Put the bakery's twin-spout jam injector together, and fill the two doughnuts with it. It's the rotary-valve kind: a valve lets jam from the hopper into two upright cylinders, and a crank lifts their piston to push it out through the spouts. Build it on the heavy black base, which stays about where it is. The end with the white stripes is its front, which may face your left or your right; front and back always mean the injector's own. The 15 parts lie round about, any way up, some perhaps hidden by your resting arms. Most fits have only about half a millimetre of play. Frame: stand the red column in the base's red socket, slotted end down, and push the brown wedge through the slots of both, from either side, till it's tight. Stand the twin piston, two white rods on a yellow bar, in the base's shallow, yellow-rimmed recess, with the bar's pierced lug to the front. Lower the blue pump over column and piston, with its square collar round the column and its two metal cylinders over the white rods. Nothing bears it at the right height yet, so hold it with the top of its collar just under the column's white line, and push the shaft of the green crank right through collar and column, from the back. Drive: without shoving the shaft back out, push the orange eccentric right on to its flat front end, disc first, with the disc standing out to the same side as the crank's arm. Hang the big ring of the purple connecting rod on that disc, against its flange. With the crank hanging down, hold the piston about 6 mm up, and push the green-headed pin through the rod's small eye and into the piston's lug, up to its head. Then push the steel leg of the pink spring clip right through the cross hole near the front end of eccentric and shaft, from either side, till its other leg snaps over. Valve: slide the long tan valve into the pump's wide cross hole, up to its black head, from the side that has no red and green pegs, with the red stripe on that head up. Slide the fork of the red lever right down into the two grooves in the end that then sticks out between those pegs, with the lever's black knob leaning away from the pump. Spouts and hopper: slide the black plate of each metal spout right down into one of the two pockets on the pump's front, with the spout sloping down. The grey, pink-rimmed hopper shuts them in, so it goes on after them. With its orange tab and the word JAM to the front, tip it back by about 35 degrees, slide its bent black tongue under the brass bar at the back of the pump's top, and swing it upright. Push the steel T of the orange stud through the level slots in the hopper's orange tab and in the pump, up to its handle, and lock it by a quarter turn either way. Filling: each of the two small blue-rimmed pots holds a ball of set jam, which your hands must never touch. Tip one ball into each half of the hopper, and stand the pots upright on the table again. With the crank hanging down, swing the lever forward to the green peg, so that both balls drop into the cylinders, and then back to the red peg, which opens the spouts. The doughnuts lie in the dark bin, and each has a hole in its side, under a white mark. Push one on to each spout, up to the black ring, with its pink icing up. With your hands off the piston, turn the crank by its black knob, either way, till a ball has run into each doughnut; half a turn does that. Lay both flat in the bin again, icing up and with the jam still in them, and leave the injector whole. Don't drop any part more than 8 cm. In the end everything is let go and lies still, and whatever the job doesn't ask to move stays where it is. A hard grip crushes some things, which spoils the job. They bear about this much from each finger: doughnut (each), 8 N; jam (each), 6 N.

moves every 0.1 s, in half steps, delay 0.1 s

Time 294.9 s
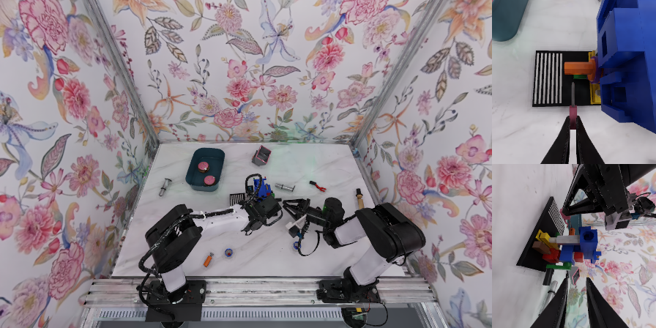C551 R541696357415518549488402514025 L507705350499583555599495510009

R498514484 L494504499
R498508491 L496504498
R499504496 L496504498
L496504498
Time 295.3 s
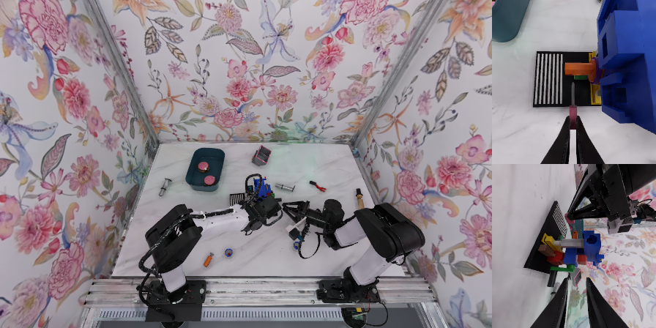C551 R541697355414519548487402515025 L507705350499583555599495510009

L496504498
hold
hold
hold
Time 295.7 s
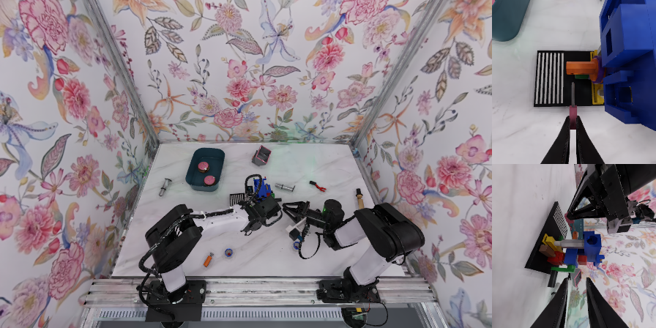C551 R541698355414519547487402515025 L507706350498583555599496510009

hold
L500500503496500501492
L498500504491500504492
L499498506489502506492
L505492506486504505492
L508490507488504501492
L506492508492504499492
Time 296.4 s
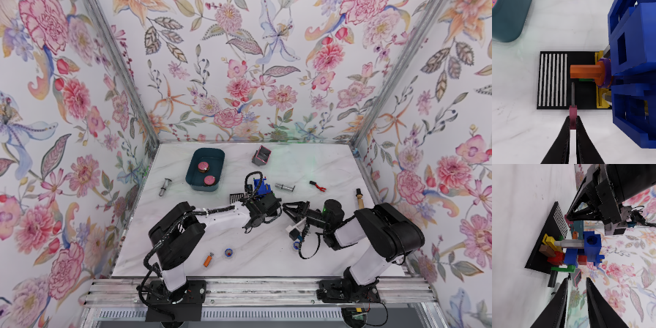C551 R541698355414519547487402515025 L506706352495585552599499511009

L504496502494504499492
L508496497494504499492
L509494496
L510494497
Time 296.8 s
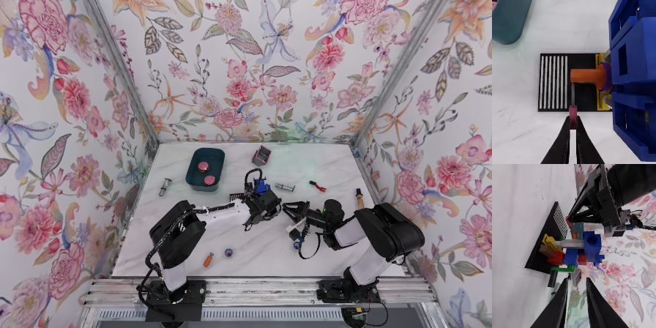C551 R541698355414519547487402515025 L505706353494586551599500511009

L510492497
L512492499
L509494498
L506496498
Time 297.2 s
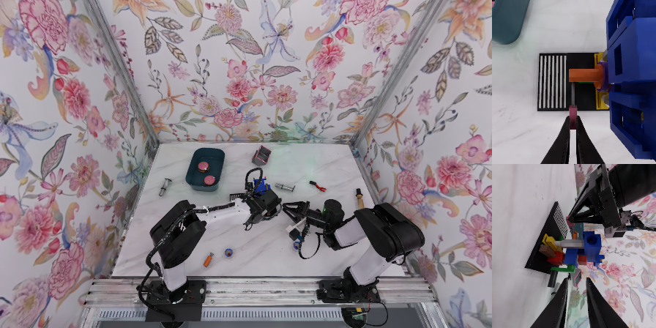C551 R541698355414519547487402515025 L506705353495586550600500510009

hold
hold
hold
hold
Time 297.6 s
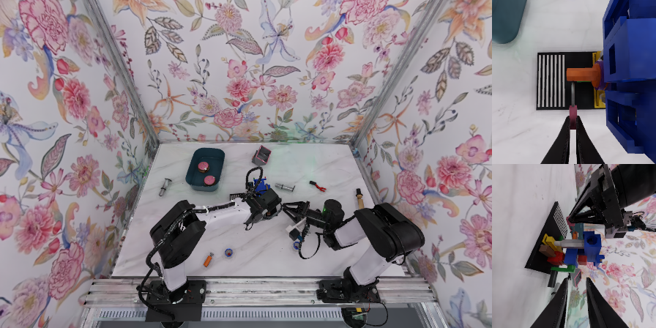C551 R541698355414519547487402515025 L506705353496587549600500509009

hold
L500500503
L500500507
L500500510
L498500511503498500492
L499500508
L501500504
L501498504
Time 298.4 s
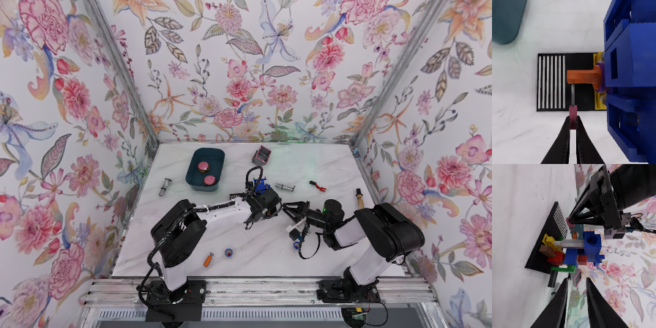C551 R541698355414519547487402515025 L506705353495587549600500510009

L501498504
L501498504
L501498504
L501498504
L501498504
L501498504
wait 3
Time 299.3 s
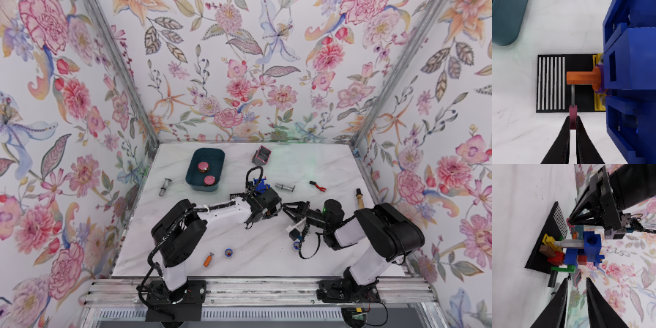C551 R541698355414519547487402515025 L506705354495586550599500510009

hold
L500500503
L499500506
L499502506
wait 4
L499500506501502502506
L498500511
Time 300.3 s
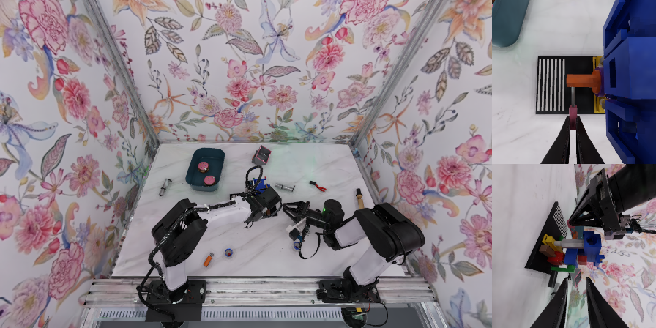C551 R541698355414519547487402515025 L506705355495586550599500511009

L500500513
L499500516
L498500517
L498500514
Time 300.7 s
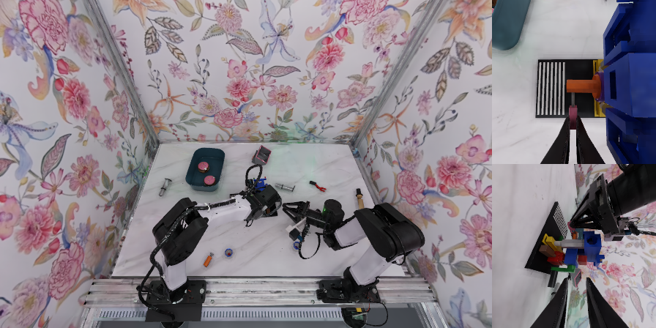C551 R541698355414519547487402515025 L506705357495586551599500510010

L498500511
L499500508
L500500507
L500500507
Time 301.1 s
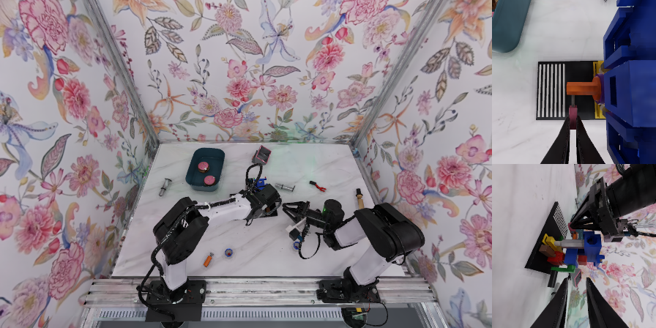C551 R541698355414519547487402515025 L506705358495586551600501510009

L499502506
L501502504
hold
hold
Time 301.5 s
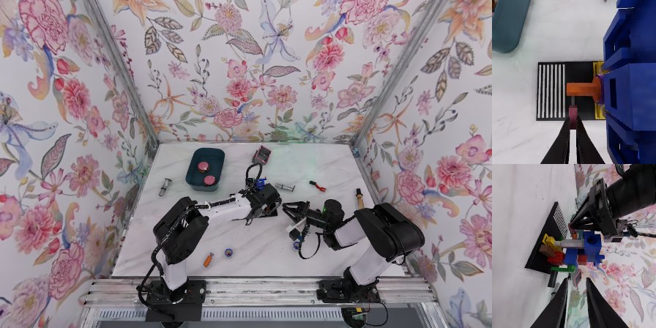C551 R541698355414519547487402515025 L506705358495586551600501509009

hold
hold
hold
L501500494
L501500494
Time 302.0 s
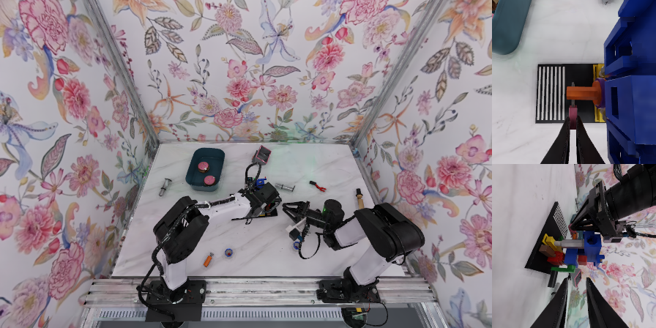C551 R541698355414519547487402515025 L506705359495586551599500510009

L500500500501502502500
L498500507
L497500512
L498500517503502500500
L497500522504502502500
L498500517
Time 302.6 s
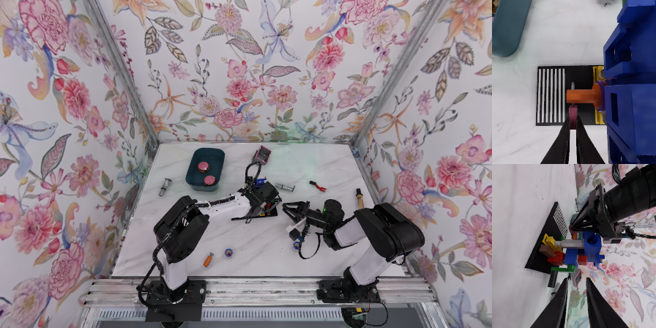C551 R541698355414519547487402515025 L505705361495585552600500509010

L499500508
L498500504
L498500504
L498500504
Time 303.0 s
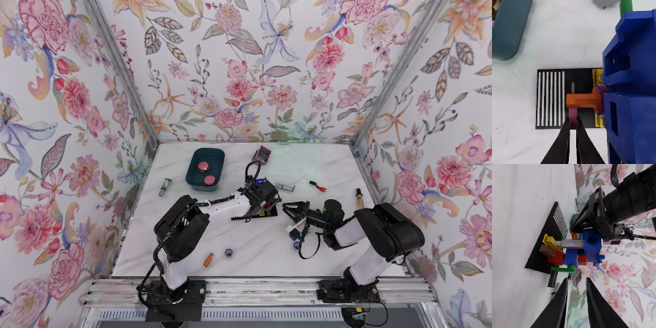C551 R541698355414519547487402515025 L505705362495585552600500508009

L498500504
L498500504
L498500504
L498500504
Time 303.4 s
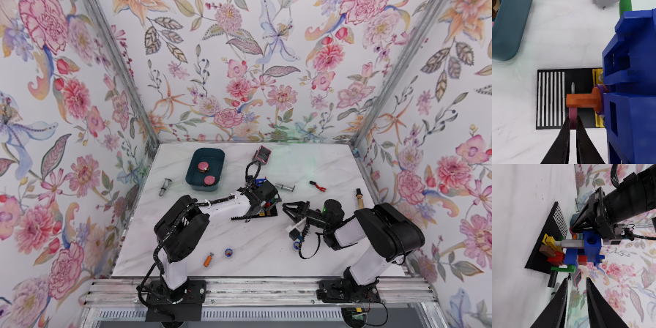C551 R541698355414519547487402515025 L505705362495585552600501508009

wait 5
L502500499500500500514
L502500496500500500506
L502492489
L500486480
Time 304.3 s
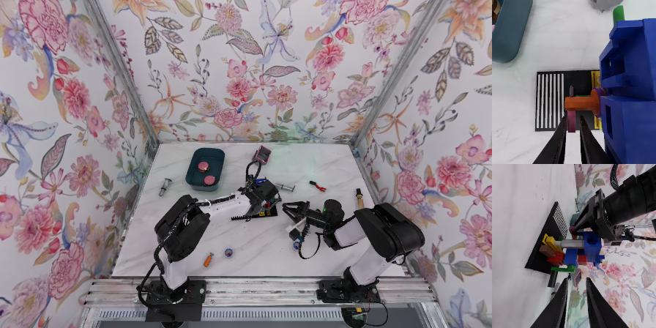C551 R541698355414519547487402515025 L506705363495584554600501508016

L500476470
L501464462
L500454454
L503442448
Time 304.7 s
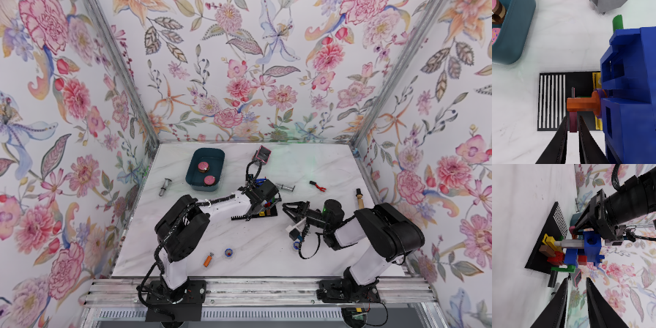C551 R541698355414519547487402515025 L505704362493584554600503508016

L500446454
L496456462
L494470469
L495478471
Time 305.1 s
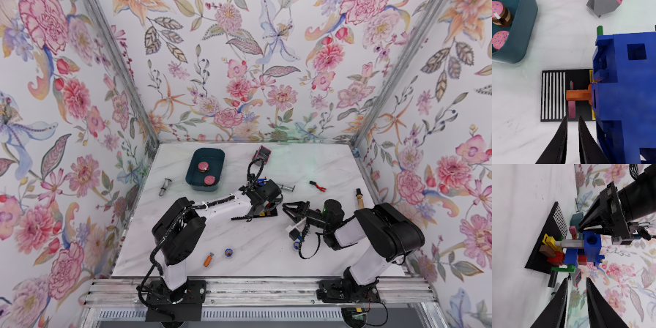C551 R541698355414519547487402515025 L506700360493584554600503508016

L497478472
L498478474
L499478476
L499486483
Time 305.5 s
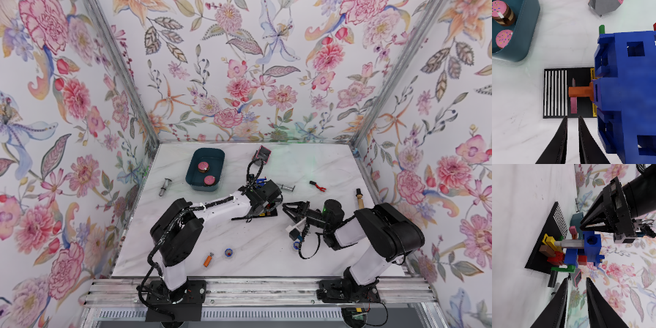C551 R541698355414519547487402515025 L506697358494584554600502508016

L500498490
L501506494
L502508496
L503506498
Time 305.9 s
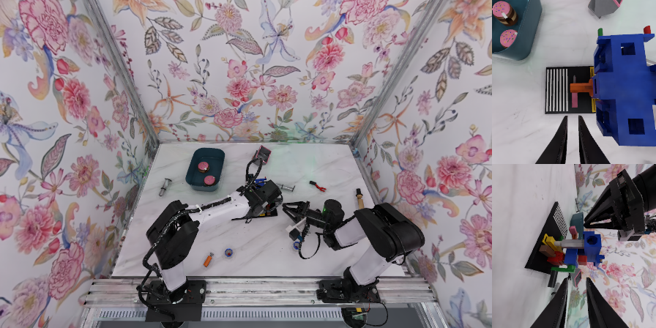C551 R541698355414519547487402515025 L505696357494585553600501509016

L502506499
L502504499
L500504500
L500504500
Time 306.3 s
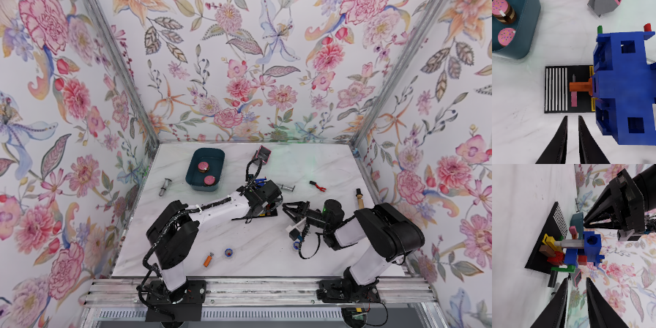C551 R541698355414519547487402515025 L506696356495585553600501508016

L500504500
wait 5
R526494511492510506517 L472498509493506498500
R550488520481520512517 L446492518488512494500
R549486518481520512509 L446488518488512494500
R547478515483518513500 L439472522490518487500
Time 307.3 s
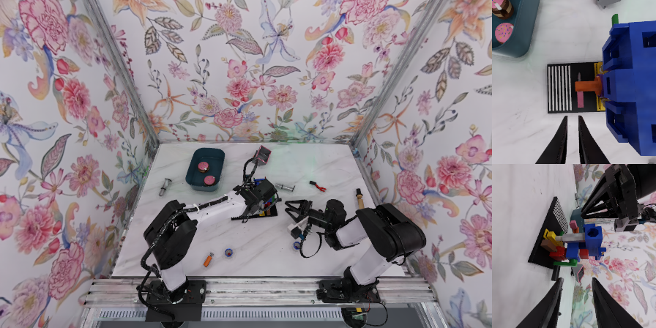C551 R547698357418520554491403522041 L498698358495588547600501508016

R544478512481516515500 L441468515491528484500
R544482509478516514500 L438474507491532484500
R553484510476520518500 L433468508497536482500
R553486507475522519500 L438466505500542480500
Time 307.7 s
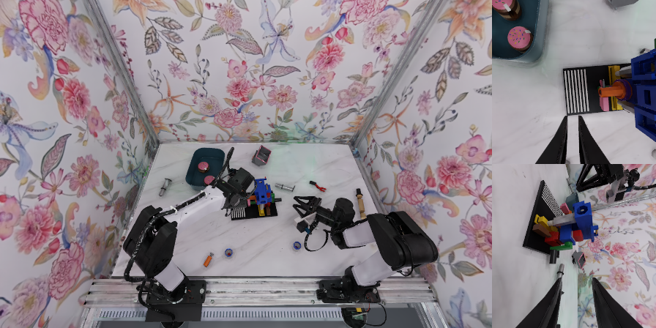C551 R554694360423519561500405530041 L486694360505590543600494500016

R545490503476520518500 L453470501503540480500
R549488505475522519500 L453464498510544480500
R556486508474524522500 L454462495517548479500
R545490506478520517500 L471468495515540483500
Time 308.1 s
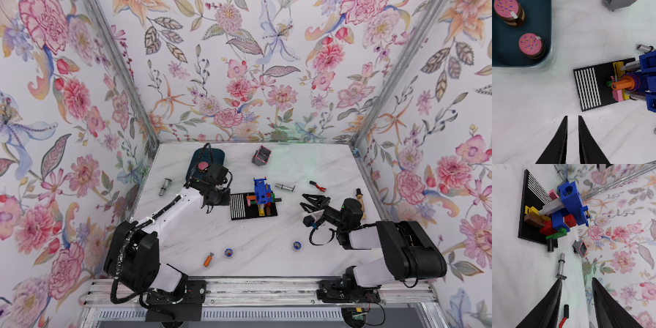C551 R563693362430520569514409540041 L475692359520589540598485485016

R546492505477520520500 L469460496523540485500
R548494504474524522500 L471458492529544483500
R562492508472530526500 L459458486535544483500
R567490509471534527500 L455450487542542486500
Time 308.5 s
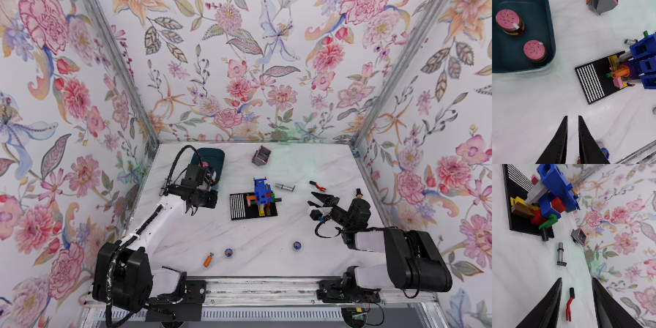C551 R572692363438521575528416547041 L465688357531584545594480471016

R567494509471536527500 L472446486547546489500
R568496511471536527500 L476448485550546492500
R571496514471538527500 L479450483552542496500
R572494515473540528500 L482452483554540499500
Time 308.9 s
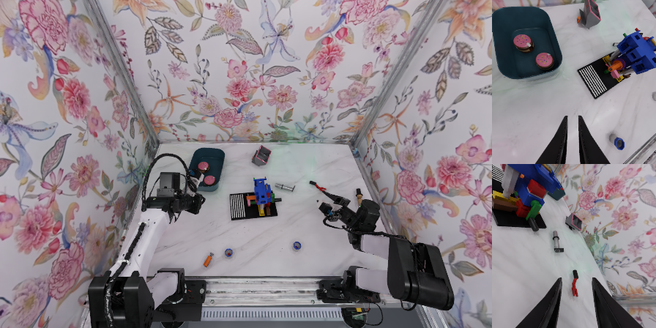C551 R582692364449526582548429552041 L457683354541573554588484455016

R572492515475540527500 L488454484554538502500
R572492515475540527500 L492454486552534503500
R574494514475542527500 L501462494540528502500
R573494513477542525500 L509468498528522501500
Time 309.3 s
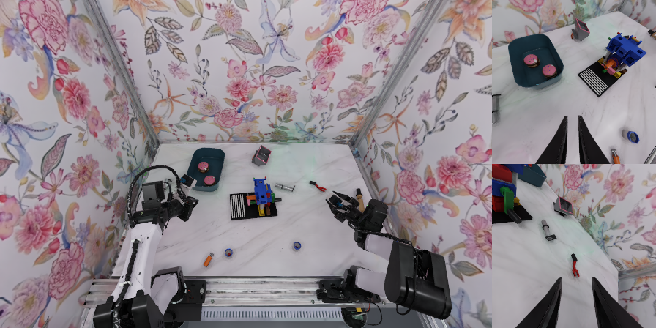C551 R593693366463532587566444549041 L453680351547562563582495444016

R573498510477542525500 L512474503519516498500
R573500510477542525500 L509480506514512499500
R573502510478542524500 L506482505512508499500
R574504509478544524500 L504482505512506499500
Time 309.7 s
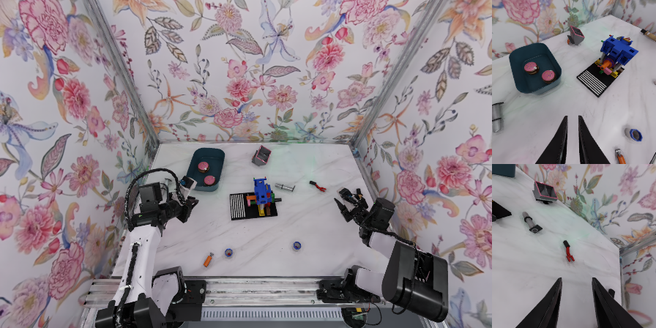C551 R603695367476540589582459540041 L454679351550560563579498439016

R575512506475544524500 L504484505509504498500
R576516505475544524500 L502488503506502498500
R575520503475544524500 L501492502
R576522500478544524500 L500496500
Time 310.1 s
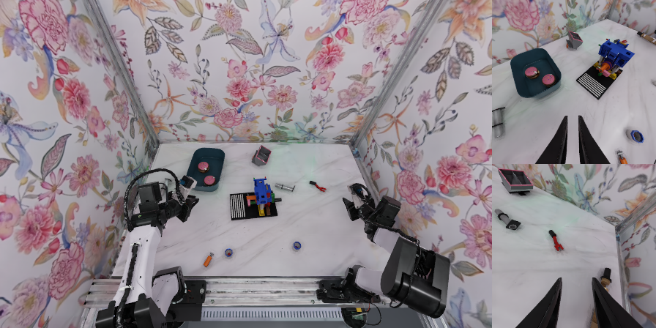C551 R614698367490549586593474526041 L454677352552557564578499437016

R575524496478544524500
R575524496480544523500
R554512499487532515500
R550510500488528511500
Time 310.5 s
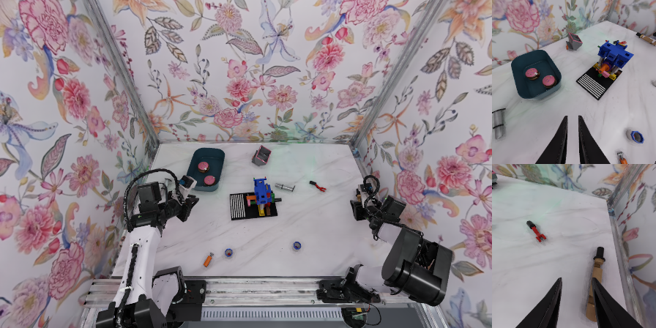C551 R624704366500559581599489508041 L454677352552557564578500437016

R544510499490526510500
R547510499490526510500
R540504500493522508500
R536500501495518506500
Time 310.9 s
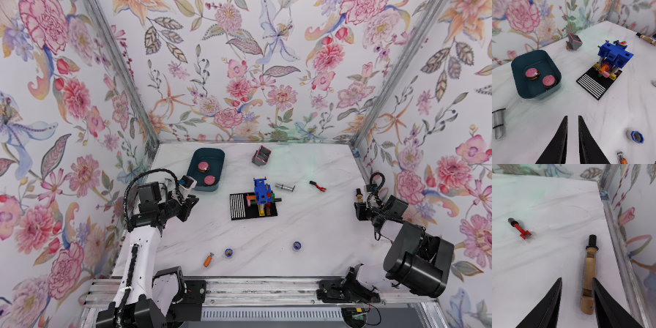C551 R629707364505565576600495497042 L454677352552557564578500437016

R532498503496516505500
R531498504497514502500
R528498504497512502500
R527496502498512501500
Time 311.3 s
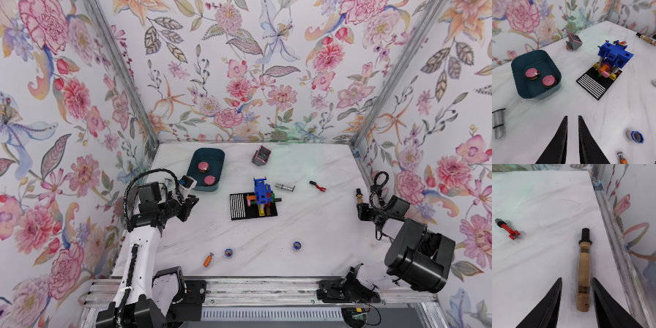C551 R631709363508567573600499490042 L454677352552557564578500437016

R528496504498512501500
R526494505500510500500
R522490506502508499500
R518486507
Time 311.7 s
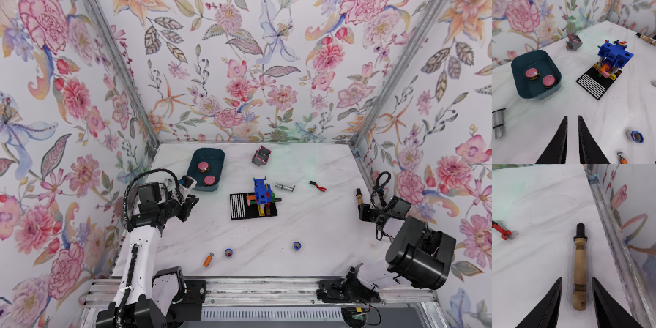C551 R633711363509569572599501486042 L454677352552557564578500437016

R514484509
R514484509
R514484509
R512486509
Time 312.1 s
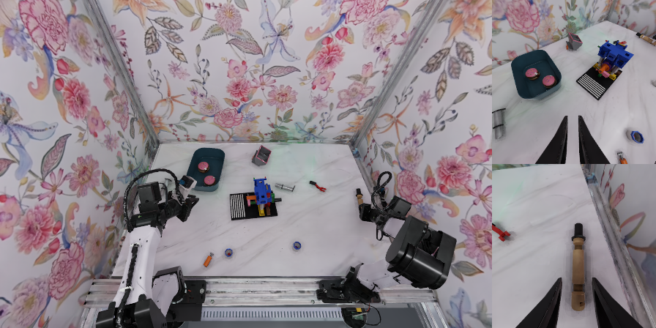C551 R634710363510569572599501485042 L454677352552557564578500437016

R506490505
R504494502
R501496502
hold
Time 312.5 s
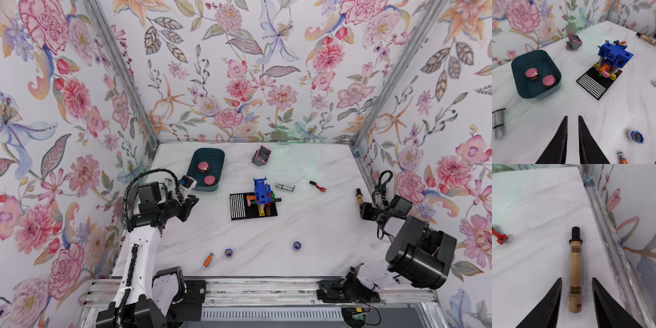C551 R635709364512568572599500484042 L454677352551557564578500438016

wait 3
R501512517
R500524530500498500500
R501526532
R499526531
R500518530
R503518530503500500500
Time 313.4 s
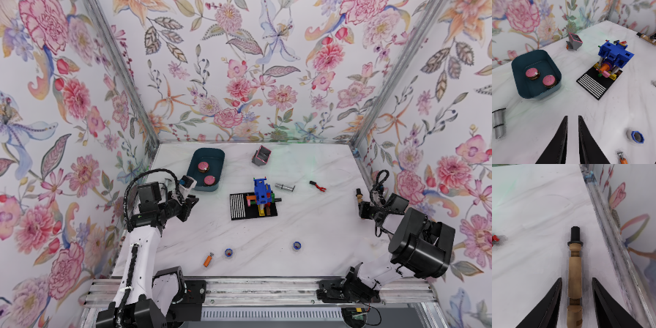C551 R636714368511569571599501484042 L454677352551557564578500438016

R502518529
R500514523
R497512520
R499514518
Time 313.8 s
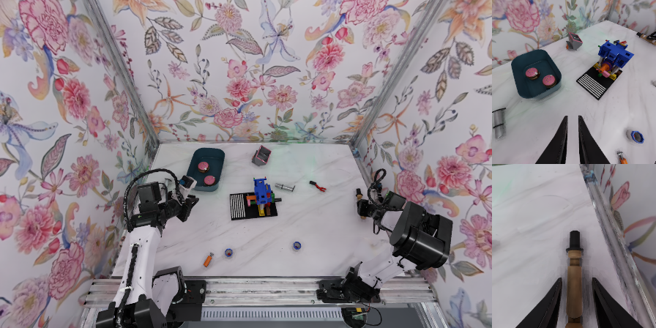C551 R636716371511569571599501484042 L454677352551557564578500438016

R499516518
R499518518
R497514512
R496510508
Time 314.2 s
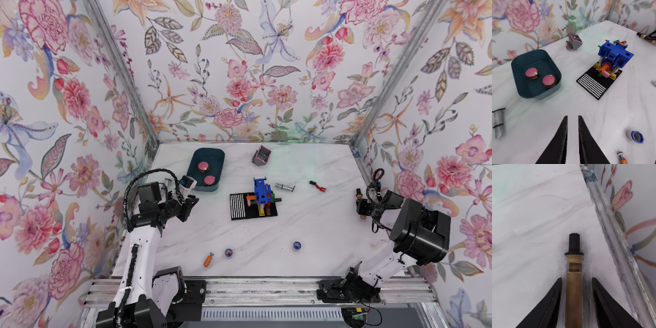C551 R637718373511569571599501484042 L454677352551557564578500438016

R495506506
R495506506
R494508505
R495506504
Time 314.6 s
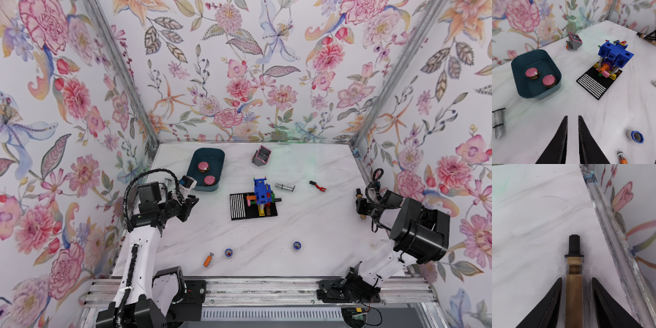C551 R637718373511569572599501484042 L454677352551557564578500438016

R498504501
hold
hold
hold
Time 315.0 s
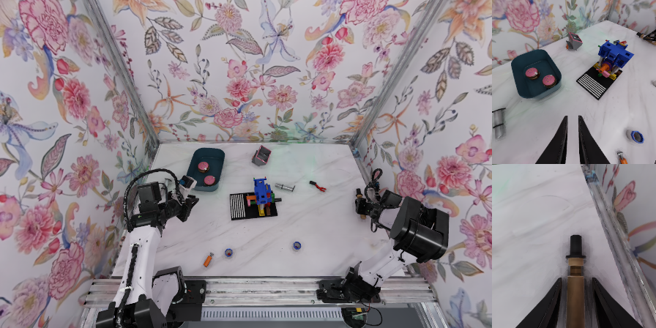C551 R637718374511569572599501484042 L454677352551557564578500438016

hold
R502500499500500500460
R505500496502502499460
R504488495500502500479
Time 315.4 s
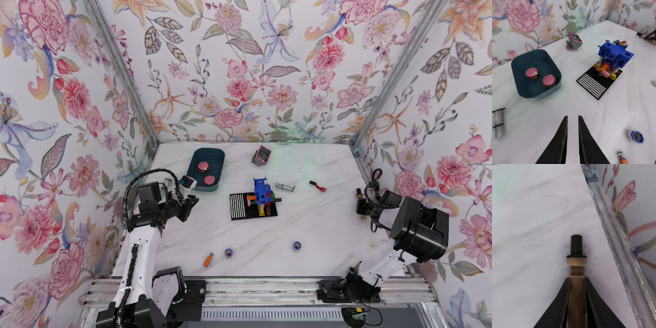C551 R637718374511569572599501484021 L454677352551557564578500438016

R502476493500500500479
R502458486500500500479
R500440480
R499444486
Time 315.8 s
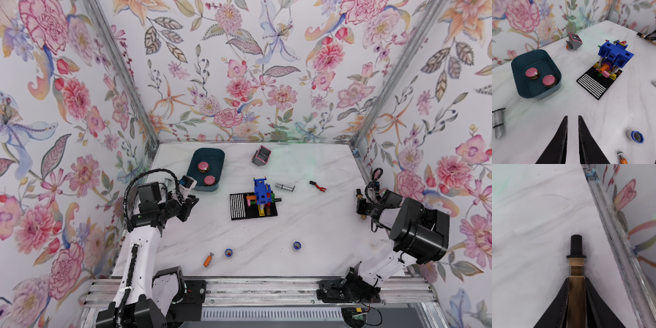C551 R636716372511569571599501484021 L454677352551557564578500438016

R501460492
R500484493
R498492491
R501490494
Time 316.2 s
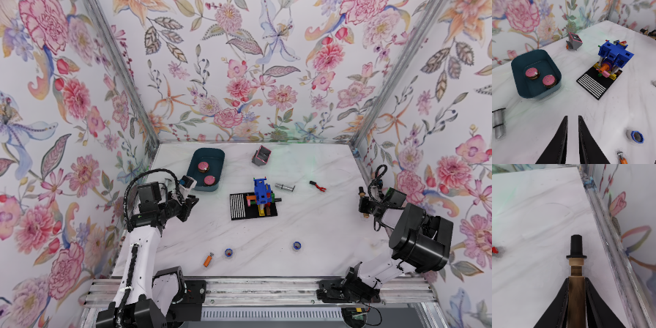C551 R636712372511569571599501483021 L454677352551557564578500438016

R500488497
R502486499
R498484501
R500488503
